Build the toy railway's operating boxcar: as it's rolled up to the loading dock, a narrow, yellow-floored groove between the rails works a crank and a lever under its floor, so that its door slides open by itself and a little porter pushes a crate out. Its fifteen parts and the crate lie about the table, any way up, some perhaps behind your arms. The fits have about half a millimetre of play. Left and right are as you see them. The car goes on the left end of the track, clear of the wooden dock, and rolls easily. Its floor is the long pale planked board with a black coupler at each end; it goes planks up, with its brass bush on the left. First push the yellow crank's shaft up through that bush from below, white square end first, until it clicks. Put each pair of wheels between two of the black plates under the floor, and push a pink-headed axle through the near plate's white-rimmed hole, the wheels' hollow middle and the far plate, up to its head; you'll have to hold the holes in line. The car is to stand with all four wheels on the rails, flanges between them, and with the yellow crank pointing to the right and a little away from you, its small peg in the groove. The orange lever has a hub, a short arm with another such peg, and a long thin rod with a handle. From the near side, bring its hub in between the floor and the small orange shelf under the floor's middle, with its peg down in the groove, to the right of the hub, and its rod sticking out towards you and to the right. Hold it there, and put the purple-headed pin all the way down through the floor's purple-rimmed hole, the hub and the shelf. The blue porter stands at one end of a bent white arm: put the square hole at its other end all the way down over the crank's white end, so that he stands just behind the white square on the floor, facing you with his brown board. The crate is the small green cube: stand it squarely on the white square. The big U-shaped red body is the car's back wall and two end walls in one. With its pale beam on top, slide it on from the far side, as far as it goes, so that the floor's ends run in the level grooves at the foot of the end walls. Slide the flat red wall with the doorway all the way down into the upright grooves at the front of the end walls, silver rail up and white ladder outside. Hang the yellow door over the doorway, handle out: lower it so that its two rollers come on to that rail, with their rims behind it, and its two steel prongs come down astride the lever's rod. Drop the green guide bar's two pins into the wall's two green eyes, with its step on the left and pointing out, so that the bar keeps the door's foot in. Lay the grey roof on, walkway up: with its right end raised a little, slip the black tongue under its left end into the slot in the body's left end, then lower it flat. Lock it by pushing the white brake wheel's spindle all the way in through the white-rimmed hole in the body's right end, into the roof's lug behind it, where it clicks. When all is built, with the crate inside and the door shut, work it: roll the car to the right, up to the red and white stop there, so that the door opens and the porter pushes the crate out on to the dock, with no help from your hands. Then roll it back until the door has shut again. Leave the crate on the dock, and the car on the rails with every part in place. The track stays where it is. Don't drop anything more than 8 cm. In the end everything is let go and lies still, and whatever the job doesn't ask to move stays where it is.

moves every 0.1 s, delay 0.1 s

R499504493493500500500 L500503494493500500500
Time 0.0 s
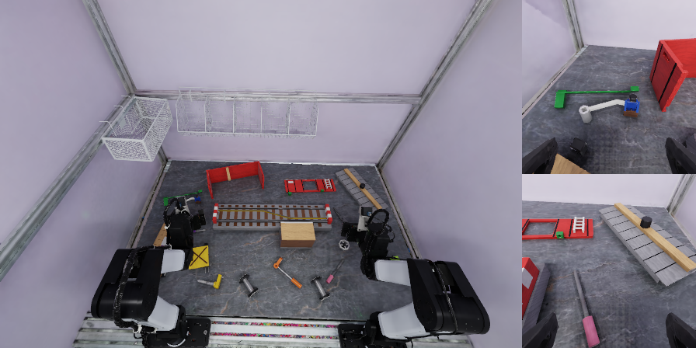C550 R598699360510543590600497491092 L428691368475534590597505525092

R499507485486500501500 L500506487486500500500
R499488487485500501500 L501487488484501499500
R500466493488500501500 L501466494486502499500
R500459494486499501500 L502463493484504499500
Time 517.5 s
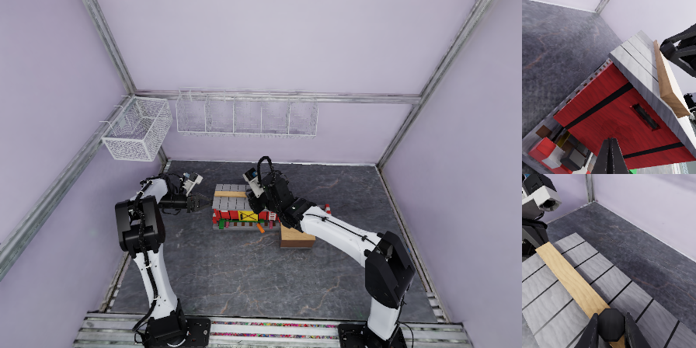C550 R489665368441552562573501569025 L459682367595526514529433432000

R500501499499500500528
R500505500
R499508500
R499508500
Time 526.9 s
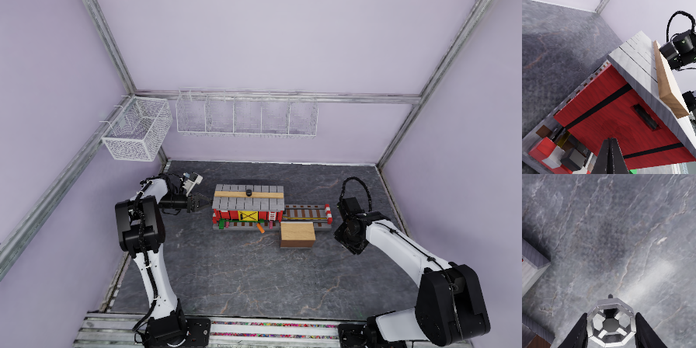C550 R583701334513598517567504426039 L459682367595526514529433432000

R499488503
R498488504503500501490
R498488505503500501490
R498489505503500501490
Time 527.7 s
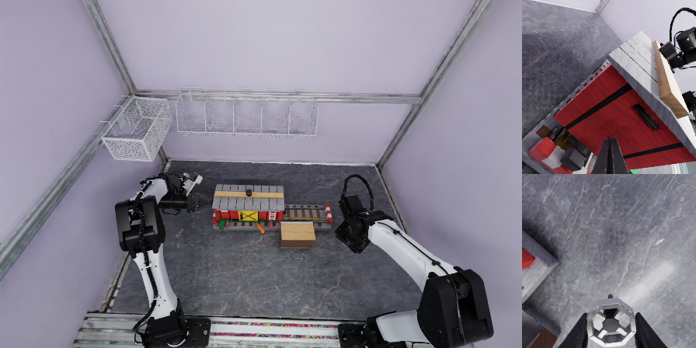C550 R582697334513597519567506426039 L459682367595526514529433432000

hold
hold
R493488501500502506490
R486476502500503511490
R469452519509505524490
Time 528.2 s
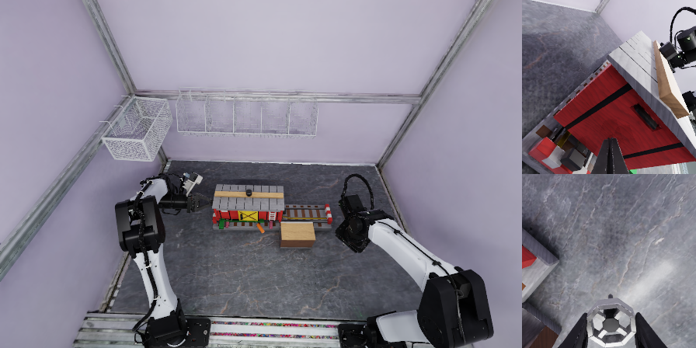C550 R582696335511598519567507426039 L459682367595526514529433432000

R456434533517507535490
R446429544522506545490
R440431549524503550490
R438445550523498552490
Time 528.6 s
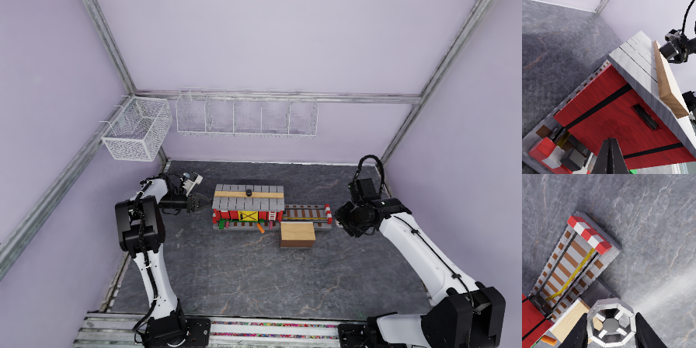C550 R571675346484591538555540427039 L459682367595526514529433432000

R436453551523493553490
R440464545522488551490
R445478537519484548490
R453491526516480543490
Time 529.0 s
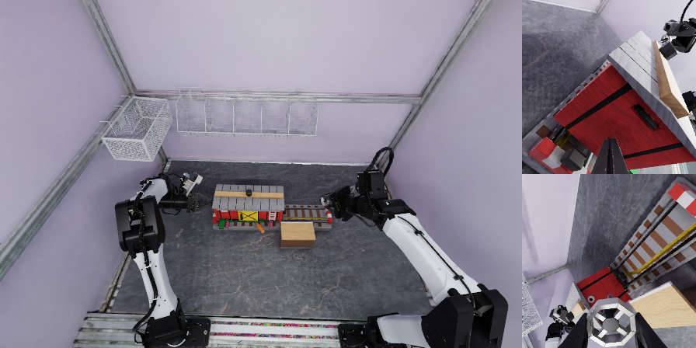C550 R555662360447564555530575441039 L459682367595526514529433432000

R458494519516478539490
R464494510516475534490
R468493503518473531490
R474500498515472527490
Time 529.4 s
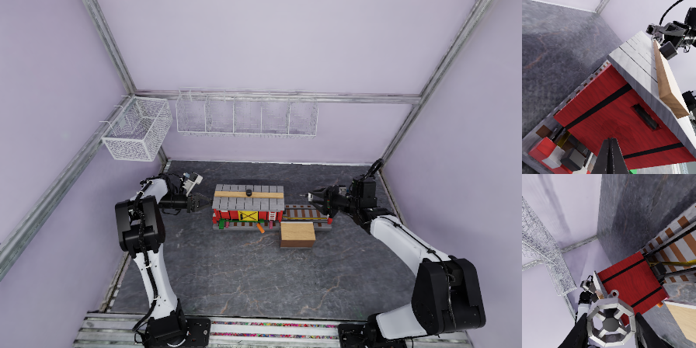C550 R544665367421535550509587452039 L459682367595526514529433432000

R479509494511471524490
R480512493506476518490
R481514491503481513490
R481504489503486508490
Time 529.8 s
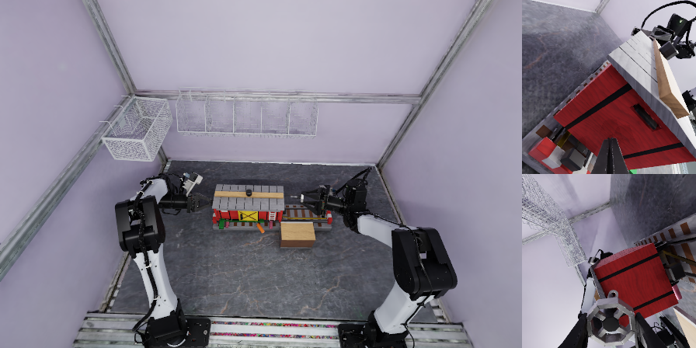C550 R538672368406514532498590456039 L459682367595526514529433432000

R482498490503490505490
R486496490503492504490
R491498493503494503490
R496499496503495502490
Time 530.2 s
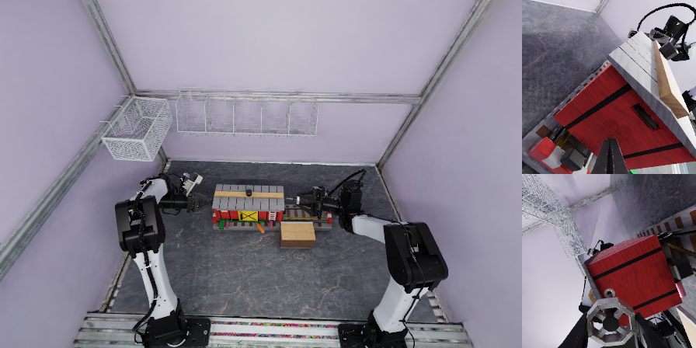C550 R534671367405511528498590457039 L459682367595526514529433432000

R497501496502496502490
R497502496502496502490
R497502496502496502490
R498502496502496501490
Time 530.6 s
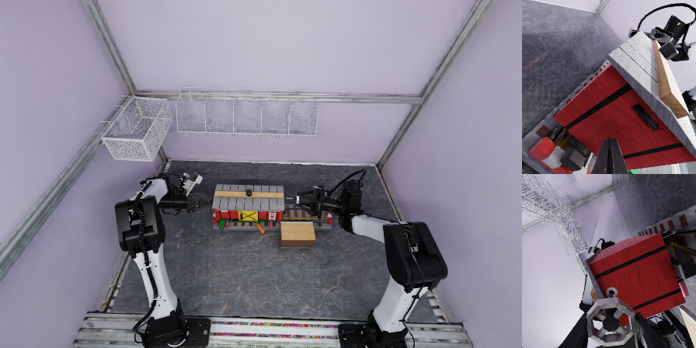C550 R534671367404509526497591458039 L459682367595526514529433432000

R498501497
R499500498
hold
hold
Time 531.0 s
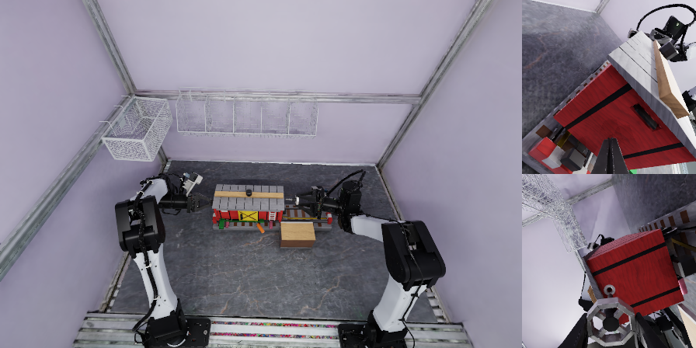C550 R534671366403508524498591458039 L459682367595526514529433432000

hold
hold
R497499501 L503501501501500500500
R494498501501500500490 L506501503503500501500
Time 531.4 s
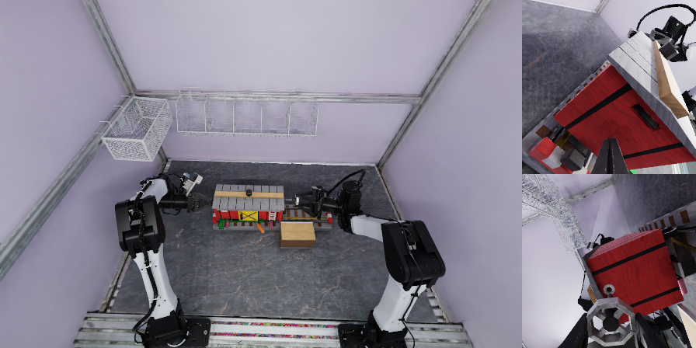C550 R534671366403508524498591459039 L459682367595526514529433432000

R492498501 L507500502501499500500
R493500501500500501490 L507497501
R496500502 L505495502
R499500503 L502495502
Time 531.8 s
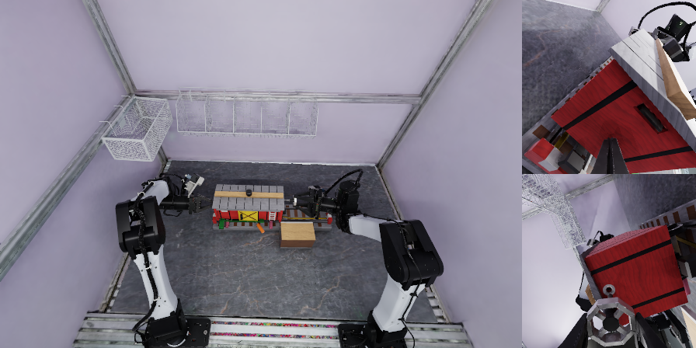C550 R531671365403508522498592460039 L460683367595527515530432432000

R500499503 L501497503
R500499503 L501497502
R500499503 L501497501
R500500502 L501497501
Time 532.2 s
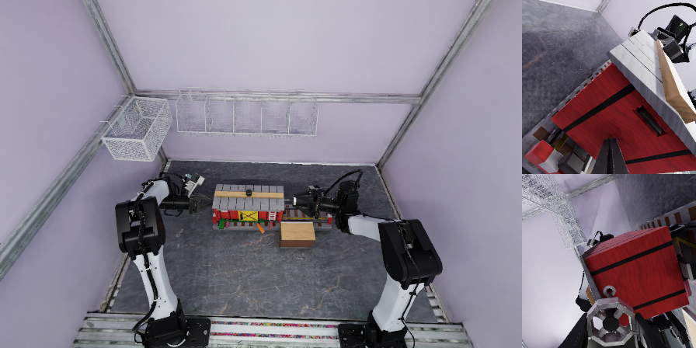C550 R531671365403507522498592460039 L460683367595527515530433432000

L501497501
L501497501
L501498501
hold
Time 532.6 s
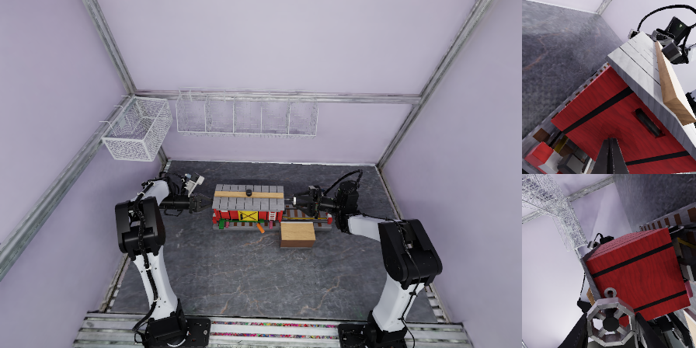C550 R531671366403507523497591459039 L461682367595526516530433432000

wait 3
R498500500
R497500500
R495500500
R494500501
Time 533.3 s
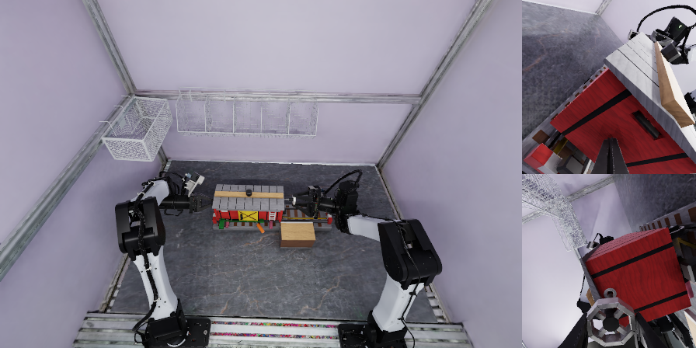C550 R530671366403508523497591459039 L461682367595526516530433432000

R494500501
R494499501
R496499500
R497499500
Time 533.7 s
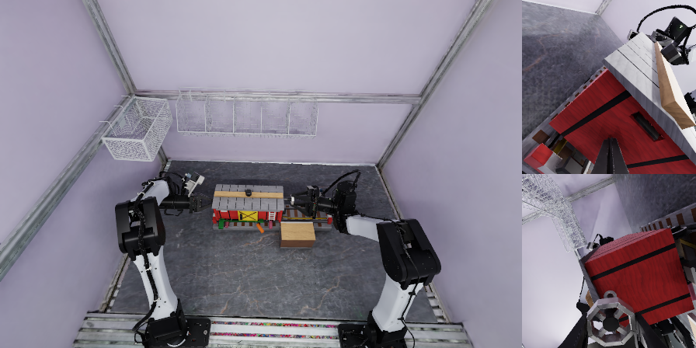C550 R529671366403508524497591459039 L461682367595526516530433432000

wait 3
R497500500
R495500500500500500490
R493500500
R493500500
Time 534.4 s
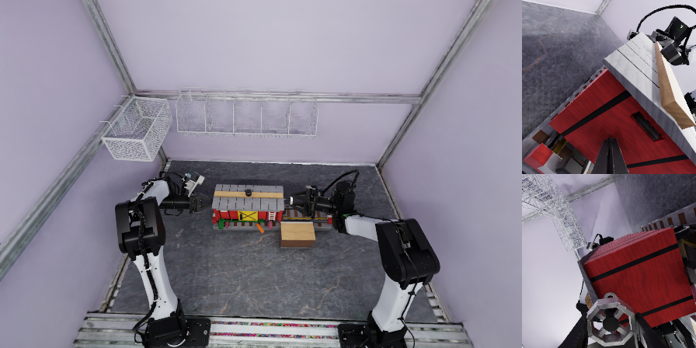C550 R528671366403508524497591459039 L461682367595526516530433432000

R492500500
R492500500
R492500500
R492499500
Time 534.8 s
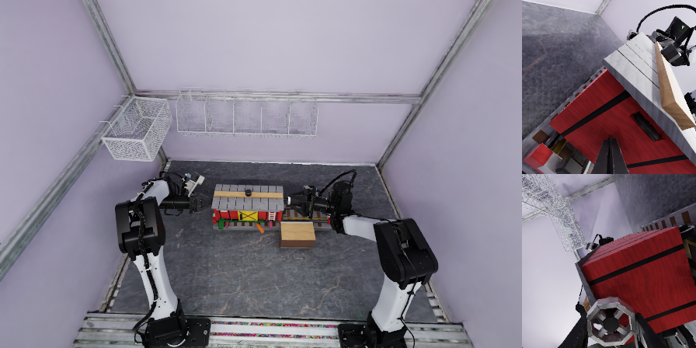C550 R525671366403508524497591459039 L461682367595526516530433432000

R492500500
R492500500
R494500500
R494500500
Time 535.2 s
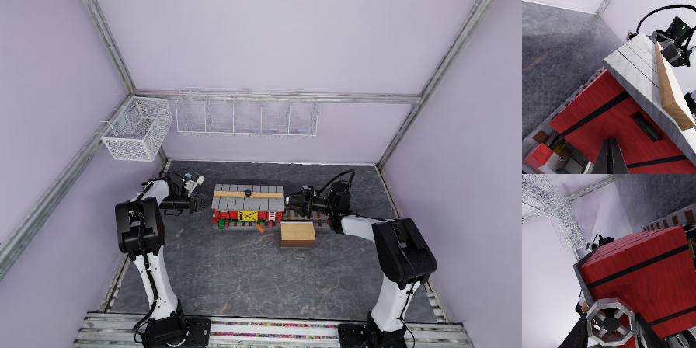C550 R524671366403508524497591459039 L461682367595526516530433432000

R495500499
R495499499
R495500499
R496500499
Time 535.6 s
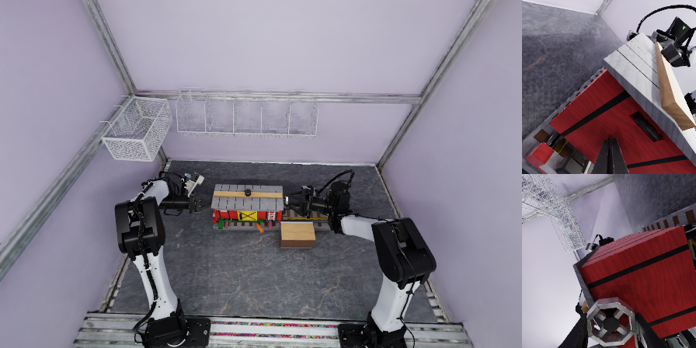C550 R524671366403508524497591459039 L460682368595526516530433432000

R496500499
R497500498 L502500499
R497500498 L502500499
R496500499 L502500499
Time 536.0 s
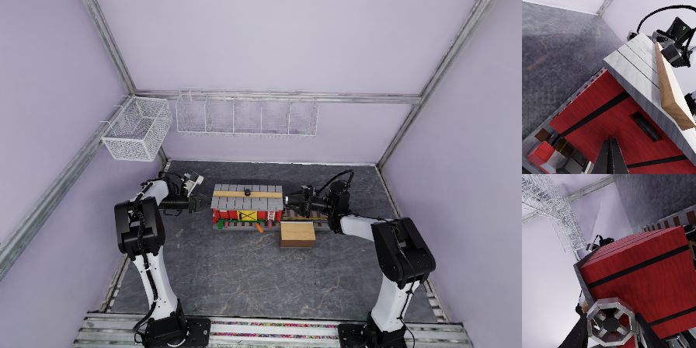C550 R523671366403508524497591459039 L460682368595526516530433432000

R496501500 L502500499
R494500500 L502500499
R492500498500498500490 L502500499
R493500497 L502500499
R493500497 L503500499
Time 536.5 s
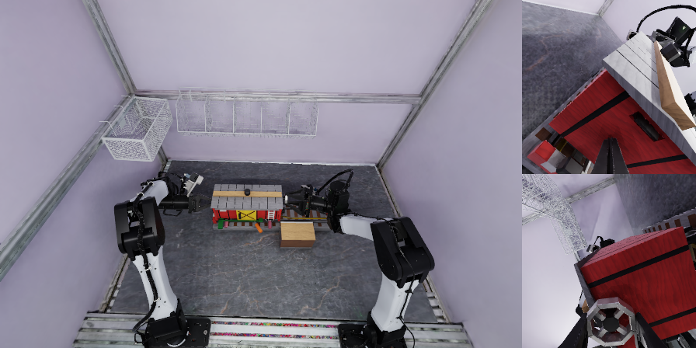C550 R523671367403508525497591459039 L460682368595526517530433432000

R494500496 L503500499
R494500496 L503500499
R494500496 L504500499
R494500496 L504500499
R494500496 L504500499
R494500496 L504500499
R494501495 L504500499
R494500495 L504500499
R494500495 L504500499
R494500495 L504500499
R495500495 L504500499
R495500494 L504500498499501500500
R496500493 L503500497
R496500493 L503500497
R497500492 L503500496
R497500492 L503500495
R497500492 L503500495
R497500492 L503500495
R497500492 L503500495
R497500492 L503500495
R497500492 L503500496
R497500492 L503500496
R497500492 L503500496
R497500492 L503500496
R497500492 L503500495
R497500492 L503500495
R498500493 L502500495
R500500494 L501500495
R500500495 L500500496
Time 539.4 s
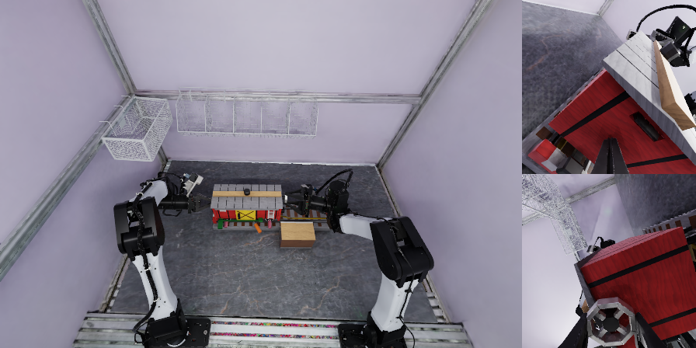C550 R523671368403508525497591459039 L460682367595526517531433432000

R500500495 L500500496
R501500495 L500500496
R501499495 L500500496
R500500495 L500500497
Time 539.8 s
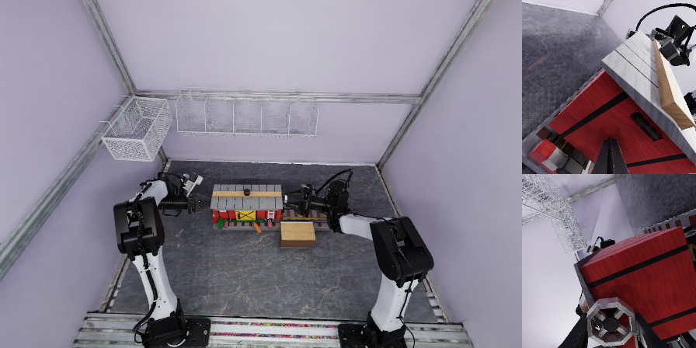C550 R523671368403508525497591459039 L459682367595526517530434431000

R500500495 L500500497
R500500495 L500500497
R500500495 L500501497
R500500496
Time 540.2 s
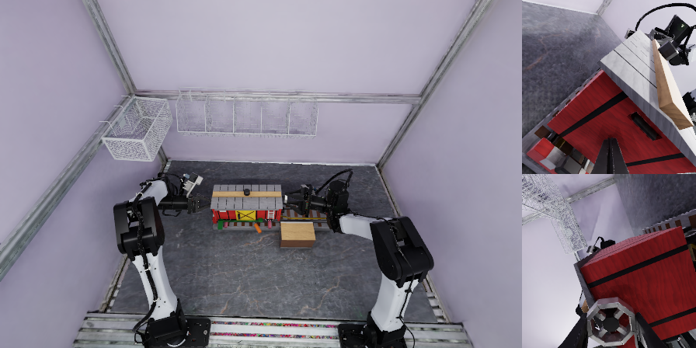C550 R523671368403508525497591459039 L459682367595526516530434432000

R501500496
R501500496
R501500496
R501500496
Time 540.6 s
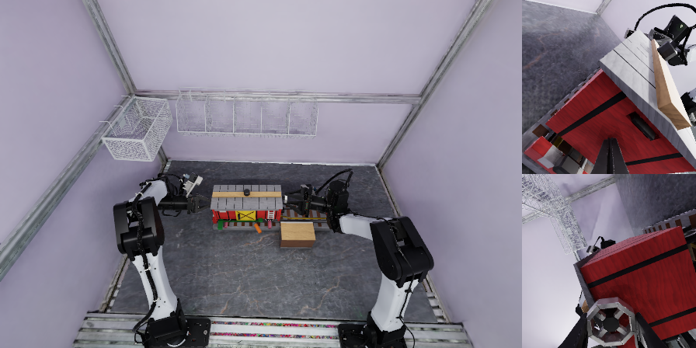C550 R523671367403508524497591459039 L459681366595526516530433432000

R501500497
R501500497
R501500498
hold
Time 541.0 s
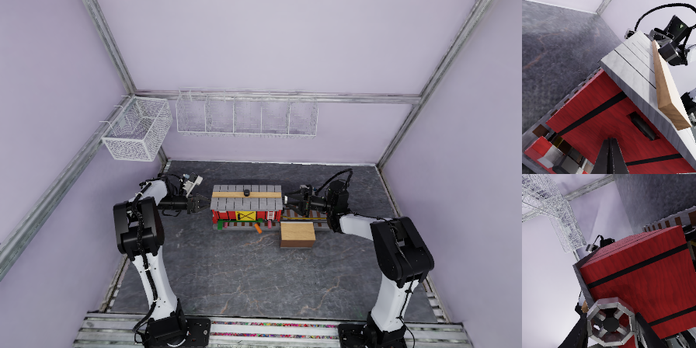C550 R523671367403508523498591459039 L459681366595526516530433432000

hold
hold
hold
hold
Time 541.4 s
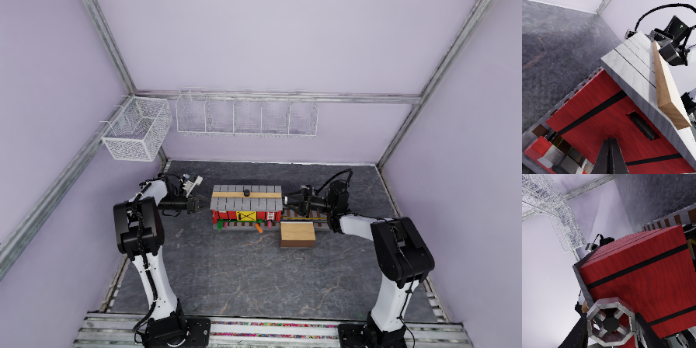C550 R523671366403508523498591459039 L459681366595526516530433432000

hold
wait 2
L497501501
L493501502501499500500
L494501502
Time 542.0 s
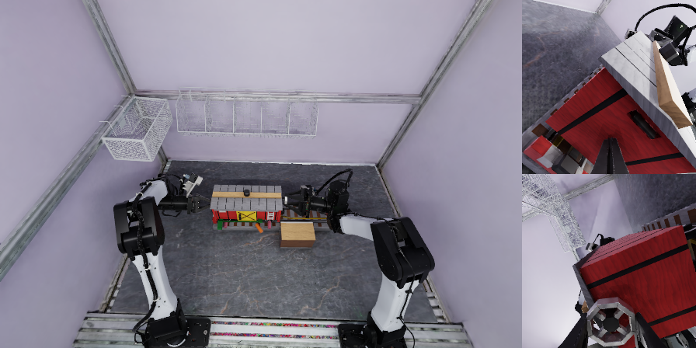C550 R523671366403508523498591459039 L459682366595526515529432433000

L494499502
L494497502503499501500
L494497502503499501500
L495497502
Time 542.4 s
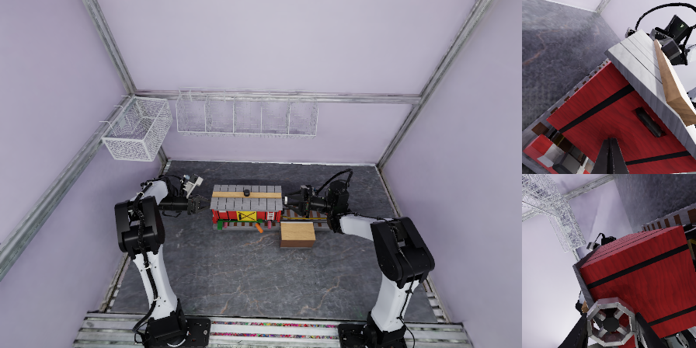C550 R523671366403508523498591459039 L459683366595526515529432433000

L495497502
L496497502
L496497502
L496497502
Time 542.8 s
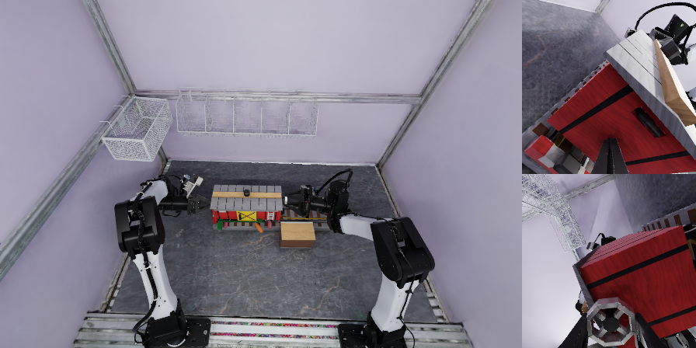C550 R523671366403508523498591459039 L459682366595526515529432432000

L497498501
L498499500
hold
hold
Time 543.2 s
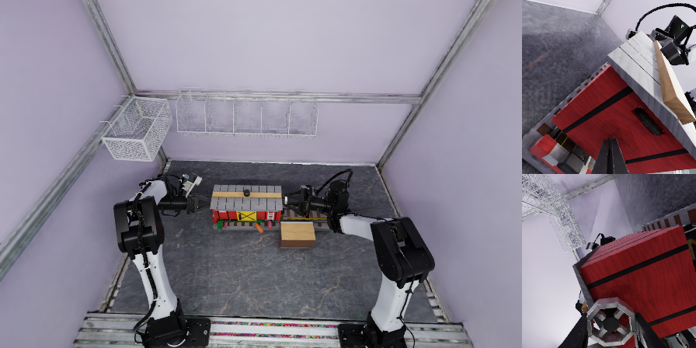C550 R523671366403508523498591459039 L459682367595526516530433432000

hold
R500500501500501500536
R500500501500501500536
R500500501500501500531
R501499502
R501498503
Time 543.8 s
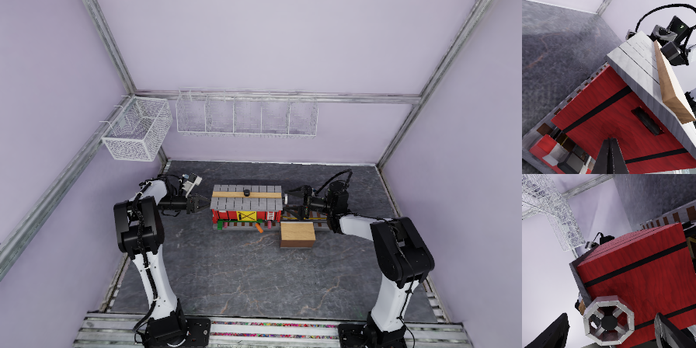C550 R522671366403508522498591458073 L459682367595526516530433432000

R501498503
R501499503
R501499503
R501499503
R501499502
R501499502
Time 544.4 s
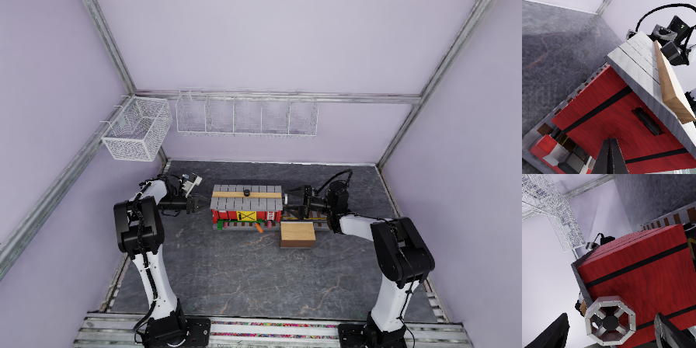C550 R523671366403508523498591458073 L459682367595526516530433432000

hold
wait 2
R504499499
R507500497
R510500496
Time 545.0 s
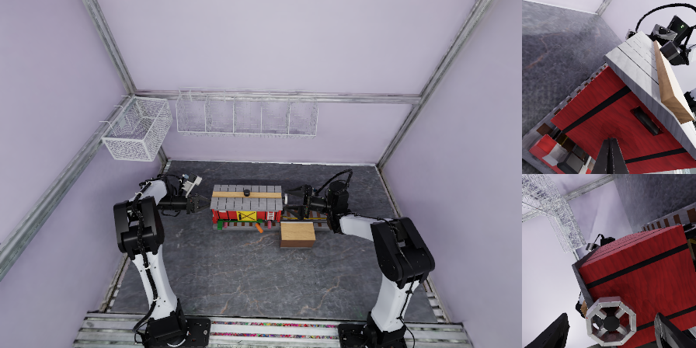C550 R523671366403508523498591458073 L459682367595526516530433432000

R513500496500499500500
R515500497
R514501496
R516503493499498499500
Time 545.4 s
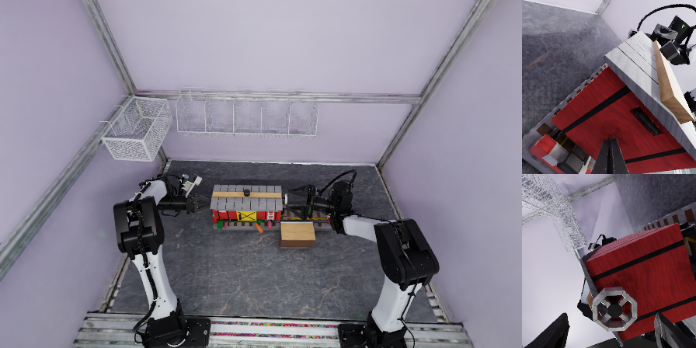C550 R527670366403507524497591459073 L459682367595526516530433432000

R519504491498497499500
R520502487497498498500
R520501483496499497500
R518501482500500495490
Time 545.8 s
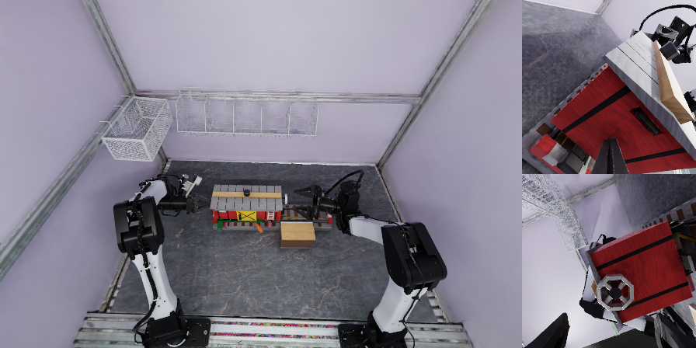C550 R532669364404508525497591458073 L459682367595526516530433432000

R518502485504500493490
R520506492507500491489
R521511497509500489494
R521513500510500488491
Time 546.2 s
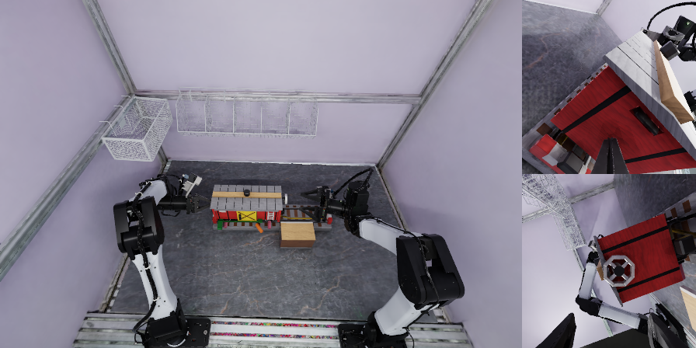C550 R537666360405513527502593463060 L459682367595526516530433432000

R520510503512499488494
R520506505514499488491
R521504506515498488494
R521505504515497487491
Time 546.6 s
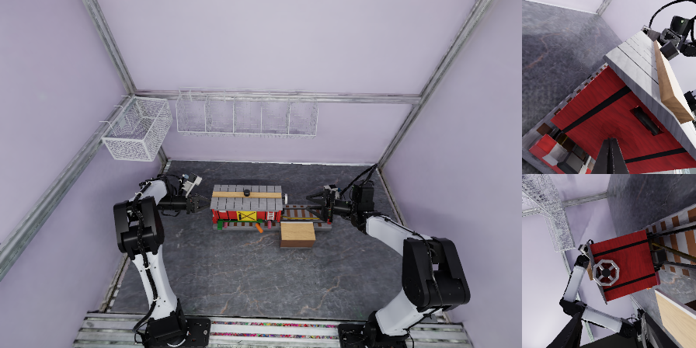C550 R544669361407522530514596474048 L459682367595526516530433432000

R520506504514497487494
R520507502513496487492
R520508501512495488494
R520508500512494488492
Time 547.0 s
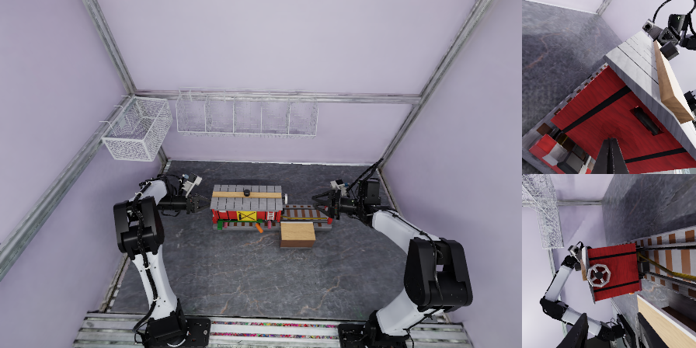C550 R549670362409528532525596487039 L459682367595526516530433432000

R520509499511494488494
R519512498510493489492
R519514497509492489494
R519515497508492490492
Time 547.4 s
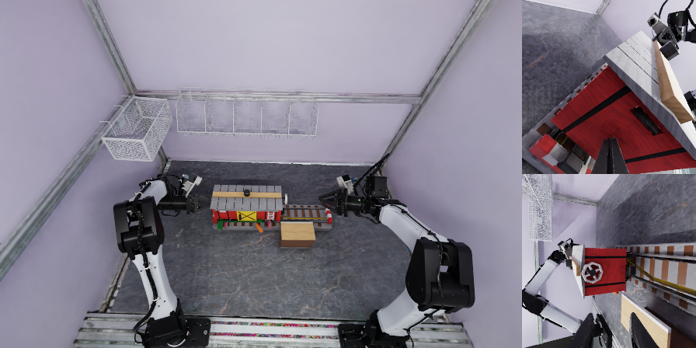C550 R555669363412534533537593502029 L459682367595526516530433432000

R519516496507491490494
R518515495507490491492
R518514495507490491494
R517514493506489492492
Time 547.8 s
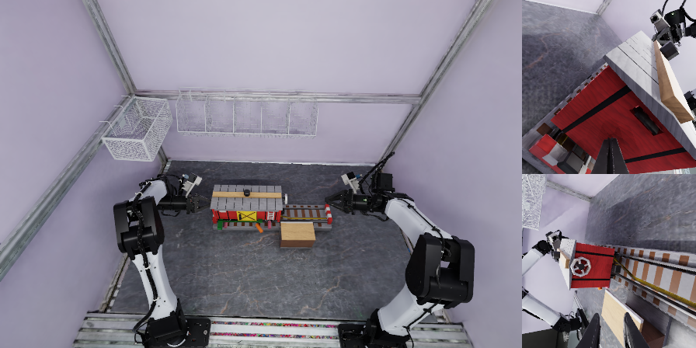C550 R561670363414540531546587515019 L459682367595526516530433432000

R517514492506489493494
R517513492506488494493
R517513491505488494495
R516512491505487495500
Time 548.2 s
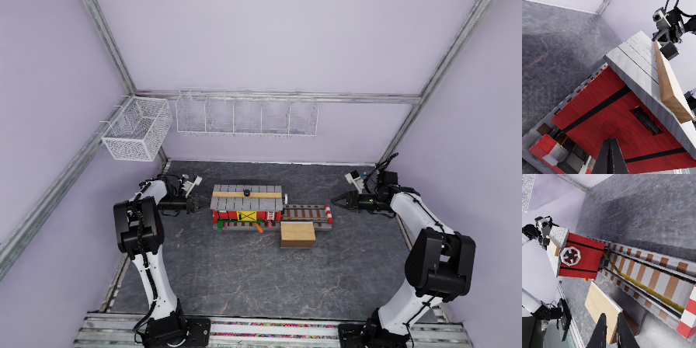C550 R567671362415545528553580529009 L459682367595526516530433432000

R516512490505487496500
R516514490505487497494
R516515491505487498494
R516517494505486498500
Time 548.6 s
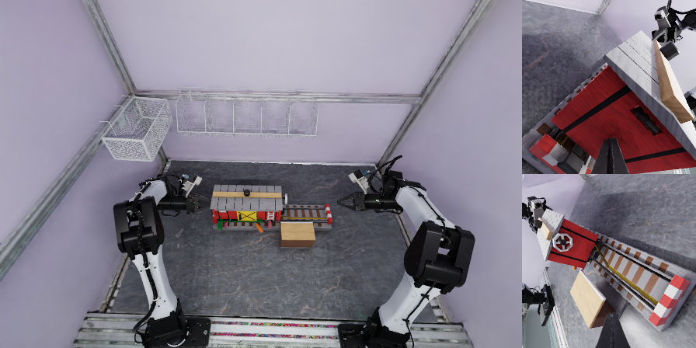C550 R573673362416549524555572543000 L459682367595526516530433432000

R516519497506486499500
R515525501506487500500
R514530503505488500500
R510531503502491501500
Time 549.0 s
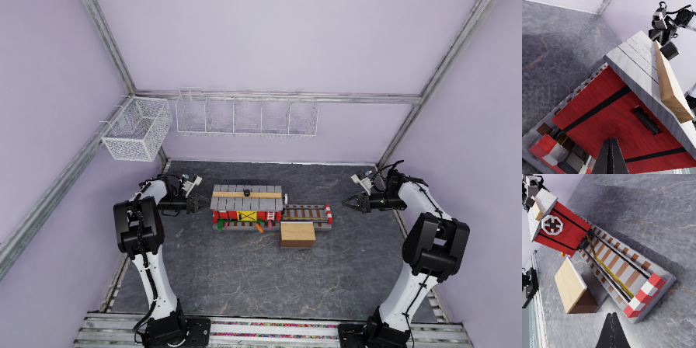C550 R580679364416551520552562559000 L459682367595526516530433432000

R506530503500493502500
R502524500497496504500
R501519499495497504500
R501513498494499504500
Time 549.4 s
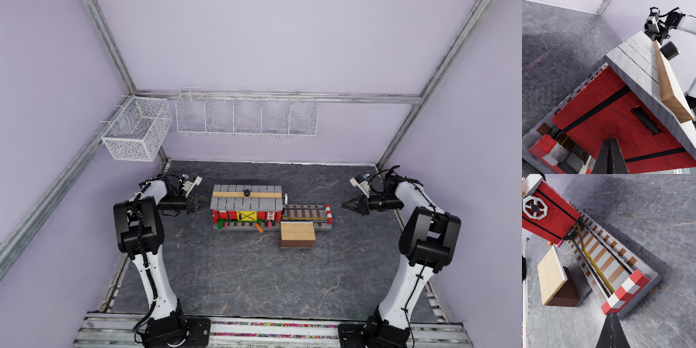C550 R582686365416552517549559564000 L459682367595526516530433432000

R501509497494500504500
R500507495494500504500
R500507495494500504500
R500507495494500504500
R500507495493500504500
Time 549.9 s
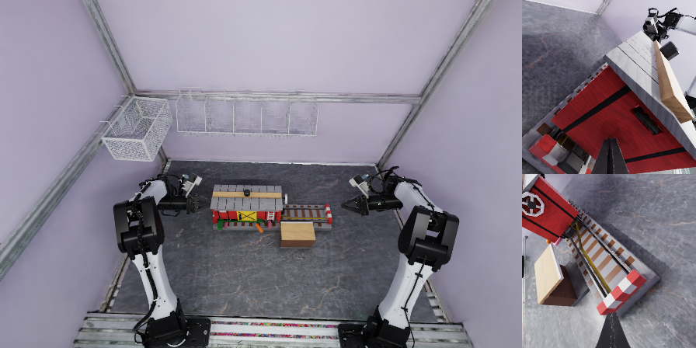C550 R582687366416552517549558565000 L459682367595526516530433432000

R500506496494500504500
R499503496495500504500
R498499497497500503500
R498496499
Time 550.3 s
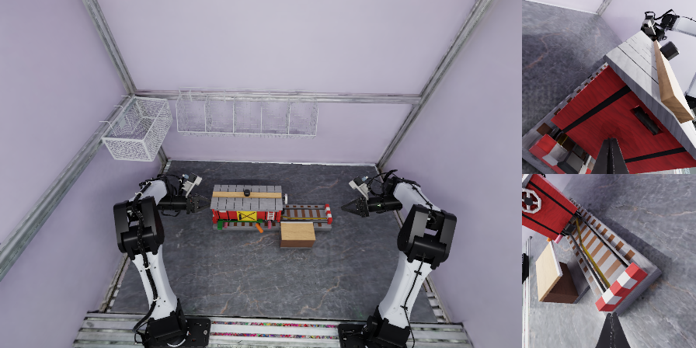C550 R582689364415551514547563562000 L459682367595526516530433432000

R498496501
R498498501
hold
hold
